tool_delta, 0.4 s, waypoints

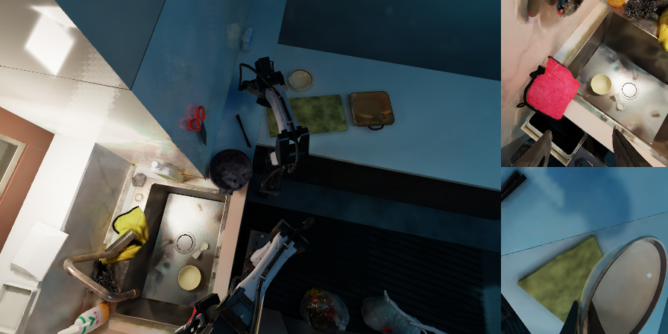R 76 920 564, 7 94 34, 35 -34 87, 7. L -147 829 -249, -53 82 -23, -41 -1 91, 57. Camera 1088, 0 96 27, 100 0 0

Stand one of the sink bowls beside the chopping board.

R418638552486499523493 L500500500500500500501
